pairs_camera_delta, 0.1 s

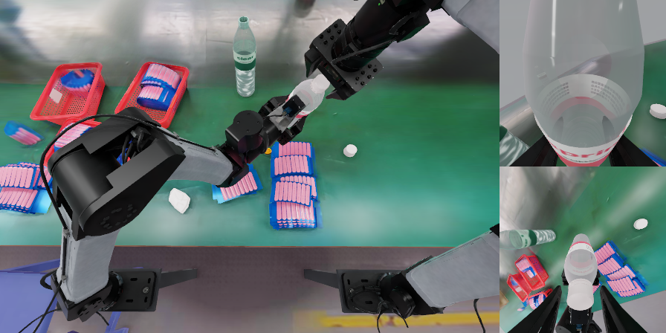R 137 -160 406, -13 9 99, 67 74 2, 54. L 119 -151 531, 71 -64 28, 66 75 3, 56. Camera 553, -1 -41 -91

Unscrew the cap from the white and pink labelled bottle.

R: position x=+0 y=-1 z=-2 rotation rx=+0.5 ry=-0.3 rz=-0.2 grip=-1 | L: position x=+0 y=+0 z=+0 grip=-40
